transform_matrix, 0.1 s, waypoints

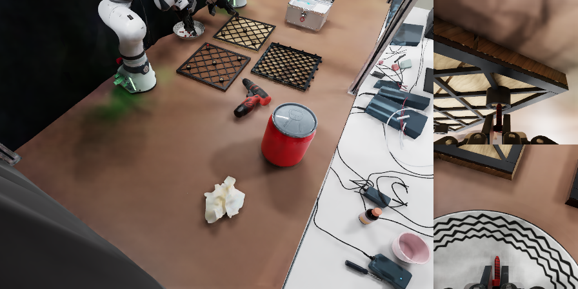R -27 -2 24, 40 18 -90, 40 -92 0, 11. L 120 291 57, 60 49 -63, -63 77 0, 11. Camera 852 -1149 859, -30 48 -83, 85 52 0
right matrix: 0.825 0.397 0.403 -0.027 0.356 -0.918 0.175 -0.002 0.440 -0.001 -0.898 0.024; gripper: 0.011
left matrix: -0.491 -0.633 0.599 0.120 -0.400 0.774 0.490 0.291 -0.774 0.001 -0.633 0.057; gripper: 0.011

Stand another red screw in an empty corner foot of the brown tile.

right matrix: 0.829 0.389 0.403 -0.027 0.348 -0.921 0.175 -0.002 0.439 -0.005 -0.898 0.023; gripper: 0.000
left matrix: -0.493 -0.627 0.603 0.120 -0.400 0.779 0.483 0.291 -0.773 -0.003 -0.635 0.057; gripper: 0.022
